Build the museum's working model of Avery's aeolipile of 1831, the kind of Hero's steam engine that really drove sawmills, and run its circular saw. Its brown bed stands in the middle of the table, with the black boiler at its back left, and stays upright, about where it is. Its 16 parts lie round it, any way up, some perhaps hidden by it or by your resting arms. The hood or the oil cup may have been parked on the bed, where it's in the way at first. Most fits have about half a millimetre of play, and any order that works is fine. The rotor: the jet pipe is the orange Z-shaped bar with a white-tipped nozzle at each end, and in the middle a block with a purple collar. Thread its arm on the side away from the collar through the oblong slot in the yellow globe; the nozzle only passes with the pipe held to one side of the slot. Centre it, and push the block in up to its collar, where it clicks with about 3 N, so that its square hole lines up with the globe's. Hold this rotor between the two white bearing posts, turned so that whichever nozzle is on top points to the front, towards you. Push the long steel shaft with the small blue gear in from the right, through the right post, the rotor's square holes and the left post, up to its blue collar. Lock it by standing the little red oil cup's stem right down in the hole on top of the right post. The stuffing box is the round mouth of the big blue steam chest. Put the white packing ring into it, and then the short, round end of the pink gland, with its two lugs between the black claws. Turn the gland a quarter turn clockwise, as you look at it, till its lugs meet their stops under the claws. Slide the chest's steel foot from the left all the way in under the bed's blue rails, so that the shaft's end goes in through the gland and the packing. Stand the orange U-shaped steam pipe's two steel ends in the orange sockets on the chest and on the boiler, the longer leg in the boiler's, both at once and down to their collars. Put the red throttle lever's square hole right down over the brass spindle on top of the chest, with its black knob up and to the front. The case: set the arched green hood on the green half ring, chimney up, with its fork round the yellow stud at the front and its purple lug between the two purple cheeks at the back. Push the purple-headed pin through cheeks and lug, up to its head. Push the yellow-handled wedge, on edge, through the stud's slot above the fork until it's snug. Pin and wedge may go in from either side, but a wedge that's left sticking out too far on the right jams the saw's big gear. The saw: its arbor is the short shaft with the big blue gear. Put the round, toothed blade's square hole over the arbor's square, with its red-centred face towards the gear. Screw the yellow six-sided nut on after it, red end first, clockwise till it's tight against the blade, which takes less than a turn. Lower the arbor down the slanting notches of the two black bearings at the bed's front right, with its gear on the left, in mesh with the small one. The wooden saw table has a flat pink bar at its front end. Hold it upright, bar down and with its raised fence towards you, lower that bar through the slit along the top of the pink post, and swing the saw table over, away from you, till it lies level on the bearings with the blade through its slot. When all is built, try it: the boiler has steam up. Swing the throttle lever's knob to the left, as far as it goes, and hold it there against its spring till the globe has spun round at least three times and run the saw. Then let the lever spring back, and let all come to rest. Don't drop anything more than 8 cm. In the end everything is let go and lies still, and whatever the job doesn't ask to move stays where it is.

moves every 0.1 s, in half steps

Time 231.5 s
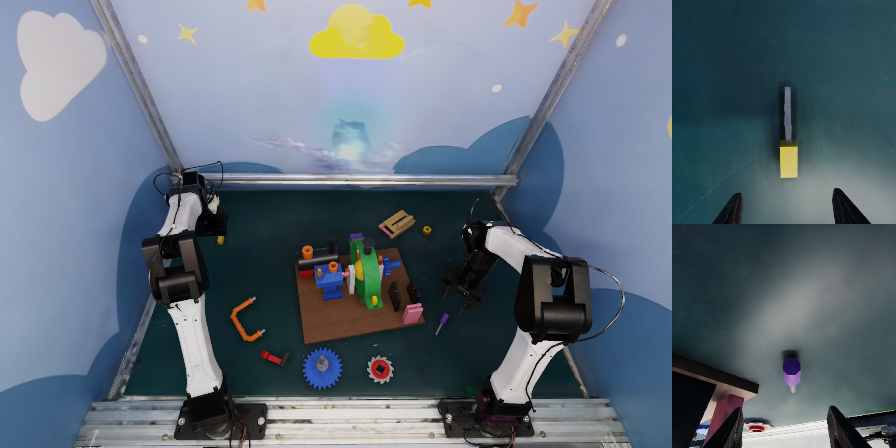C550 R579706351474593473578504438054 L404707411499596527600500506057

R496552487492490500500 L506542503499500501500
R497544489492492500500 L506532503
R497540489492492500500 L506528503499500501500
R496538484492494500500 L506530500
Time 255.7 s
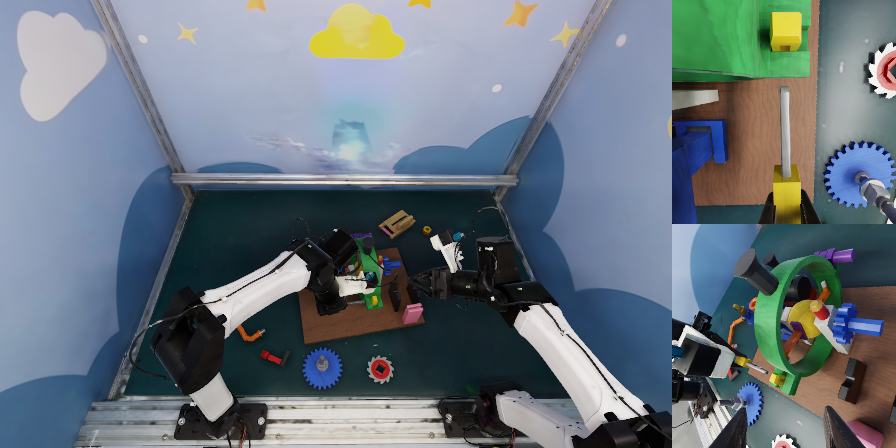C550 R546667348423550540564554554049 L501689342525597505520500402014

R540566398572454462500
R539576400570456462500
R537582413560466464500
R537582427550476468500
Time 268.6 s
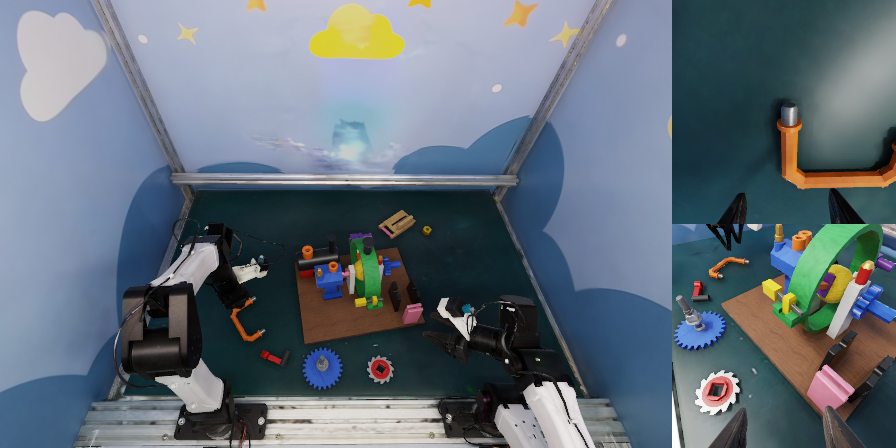C550 R554681328423546545550499587049 L432706354505600502561498421052

L506544509503500500500
L506532509
L507526510503500500500
L507522510
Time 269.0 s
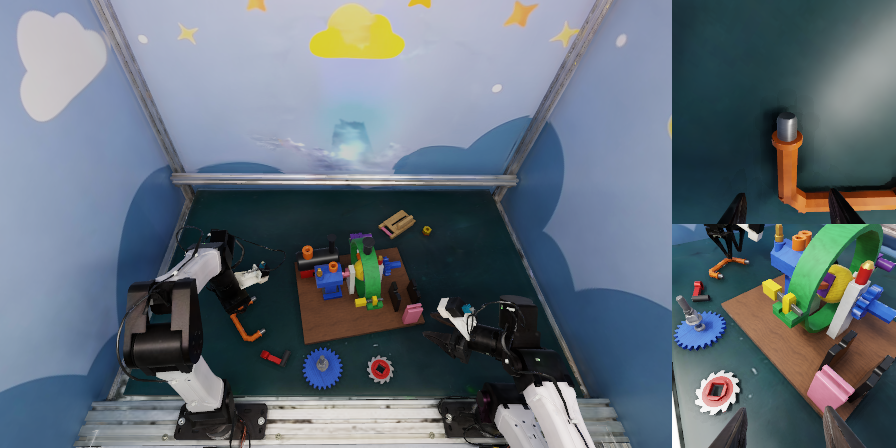C550 R554681328423546545550499587049 L432711354505600501561498421052

L508522506500500500500
L510520504
L510520504
L507518504
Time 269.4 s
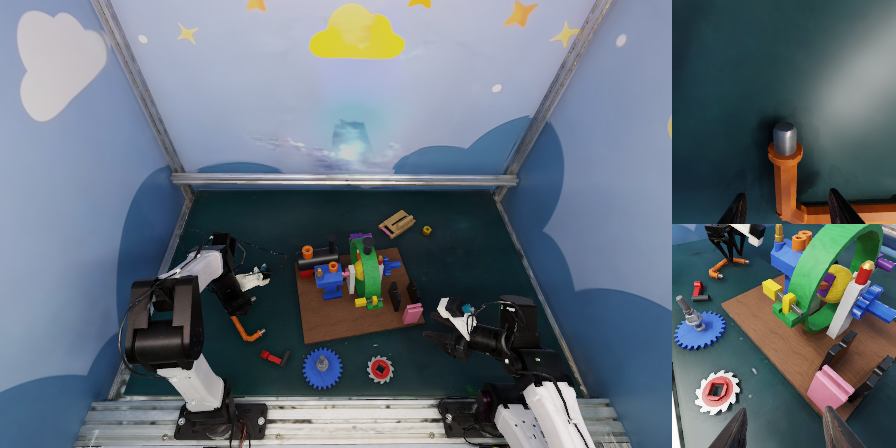C550 R554681328423546545550499587049 L432714353505600501561498421052

L507518504
L507514507
L507510507
L506506509
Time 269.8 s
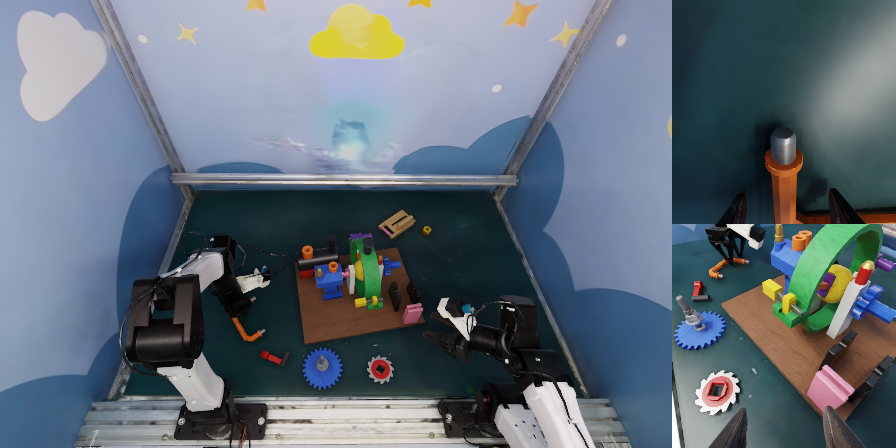C550 R554681328423546545550499587049 L432716353505600501561498421052

L507504507
L506504506
L506504506
L503502503
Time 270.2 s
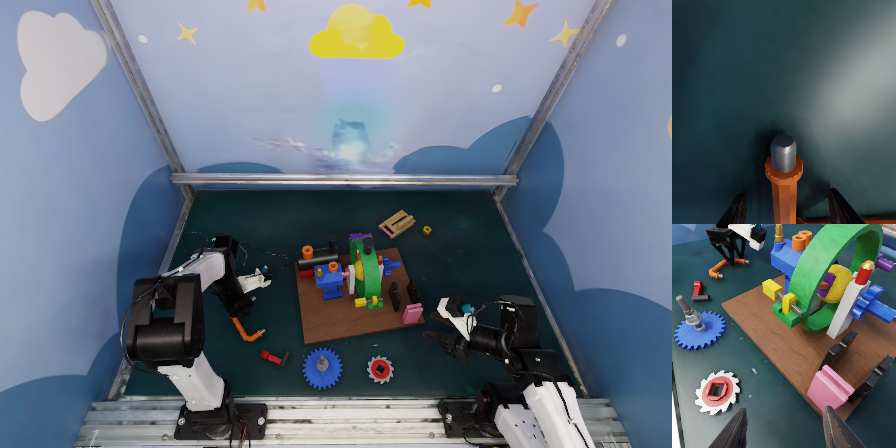C550 R554681328423546545550499587049 L433716354505600501561498421052

hold
hold
hold
hold
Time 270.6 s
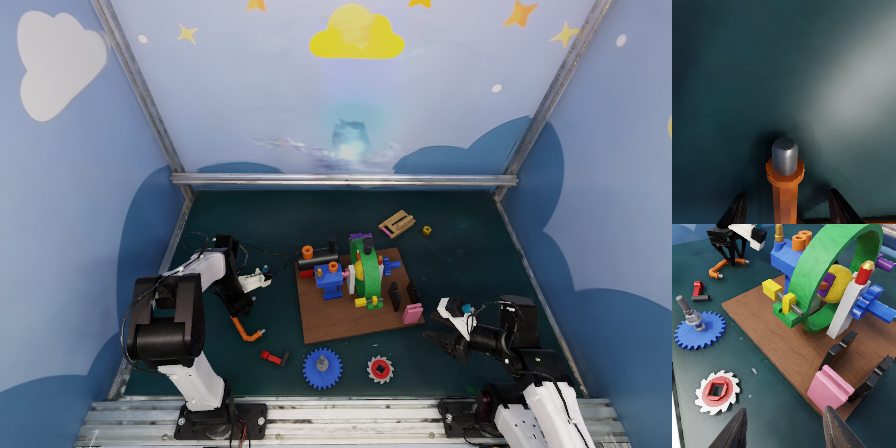C550 R554681328423546545550499587049 L433716354505600501562498421052

L500498500499502501460
L500498500499502501460
L500498500500502500466
L500498503500500500487
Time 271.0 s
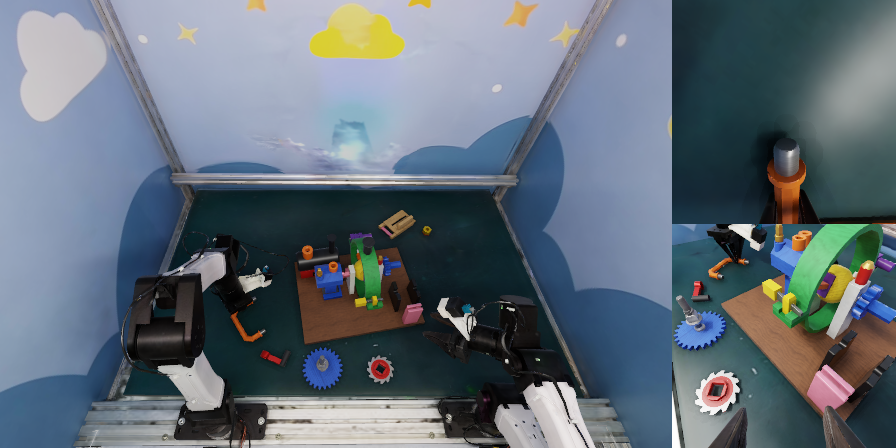C550 R554681328423546545550499587049 L433716354504600501561498421013

L500498503500500500488
L500498503500500500488
L500498503500500500488
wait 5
R500500497503496489500 L500490492496500499490
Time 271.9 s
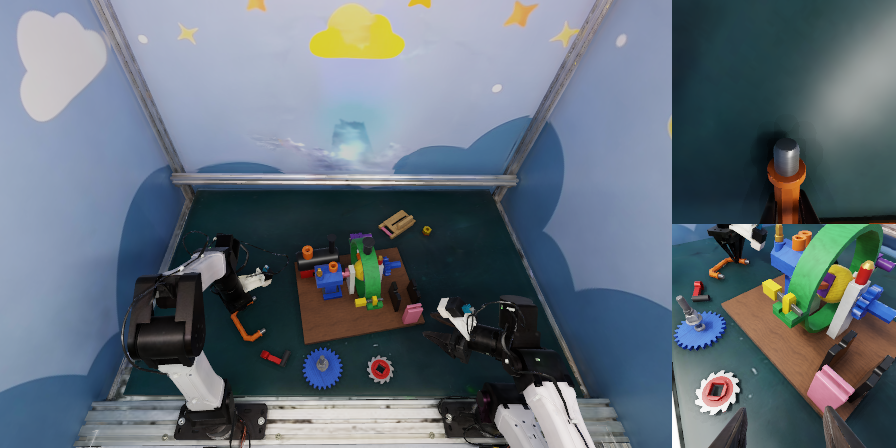C550 R554681328423546545550498587049 L433716354504600501561498421013

R499502496504494479500 L500482480492500500490
R497488494516484462500 L514462475489492494490
R493472493526474449500 L530444471487482487490
R487454493539462439500 L564420474487464476490
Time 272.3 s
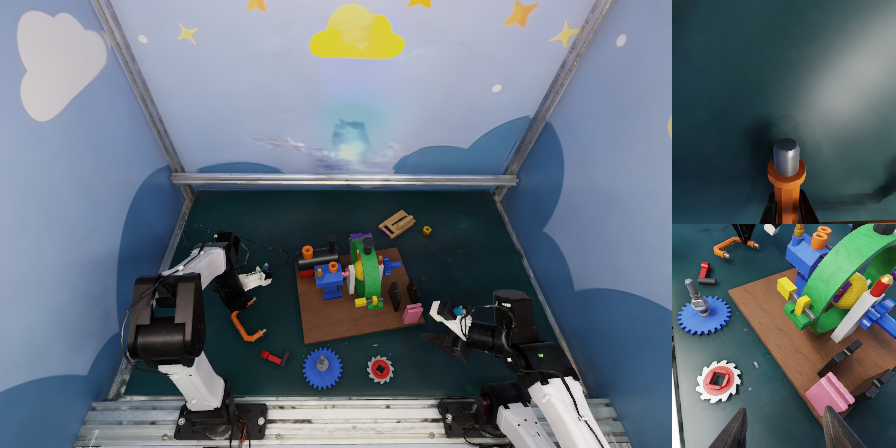C550 R551678326426554540538485591049 L435712352506600495564492424013

R484446493547454434500 L595404477487448467490
R483444491551450432500 L629398468480430460490
R483442491556448434500 L650400456472416455490
R483442491558446437500 L655402437458408454490
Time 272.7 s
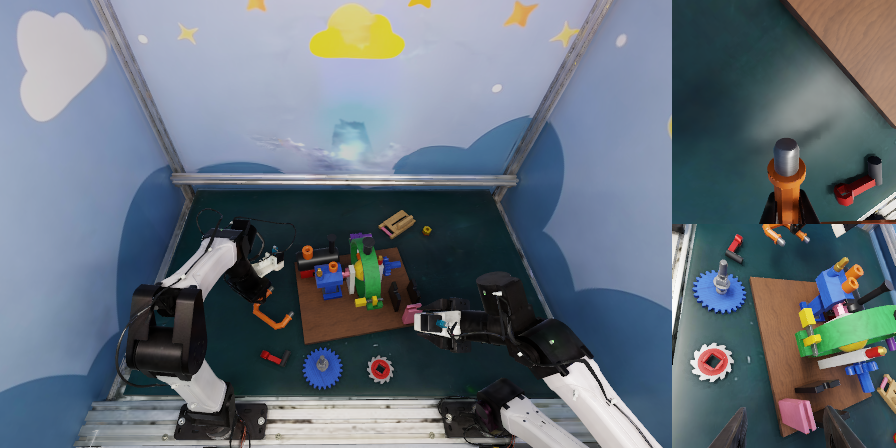C550 R544666323431565533500455589049 L453698350523597493581477445013

R483440491560444438500 L653400427449406457490
R479436493563444444500 L645394419439408461490
R475432491564444448500 L638392412435410466490
R465440490558450459500 L629394406427414471490
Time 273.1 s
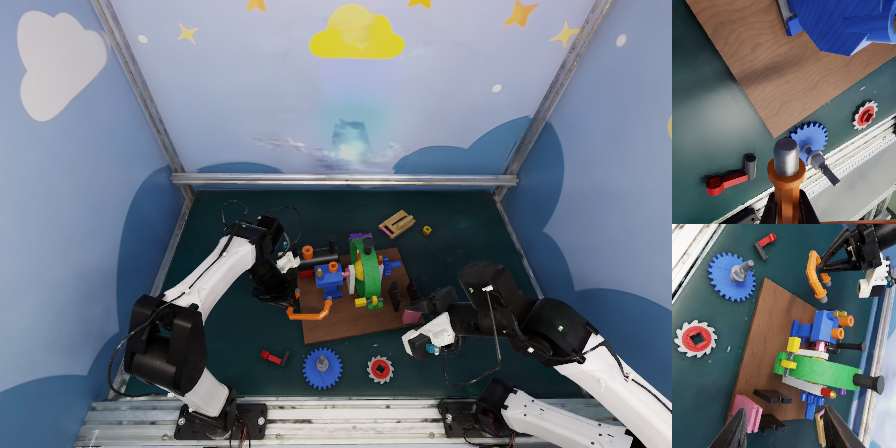C550 R536654319436571530460436566049 L476685340542589483589456488013

R459450490551454469500 L622396402422418475490
R463476497537468478500 L617410405417424481490
R469494505527478485500 L612422406414430487490
R480506511518490490500 L595448420424444494490
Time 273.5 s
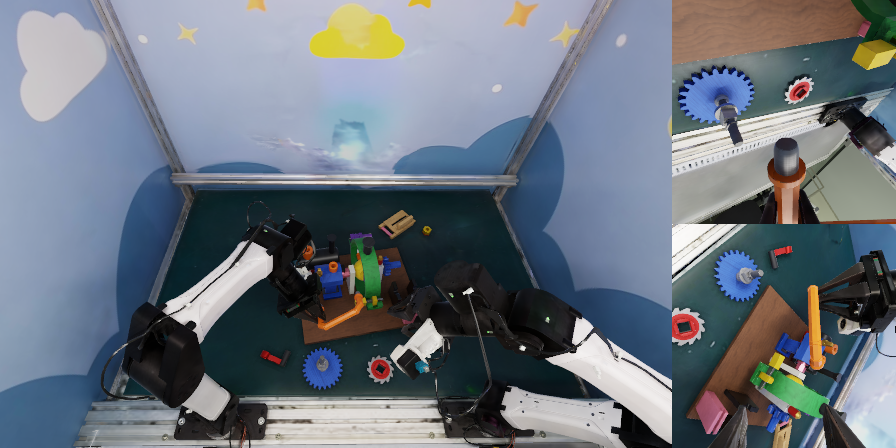C550 R529652317439574528441434546049 L494674326555577468583455533013

R483506514513496496500 L584466434436456498490
R490498513511500500500 L561480457452466500490
R494500511508500500500 L547490471463474500490
R497502508507502499500 L527496485475482500490
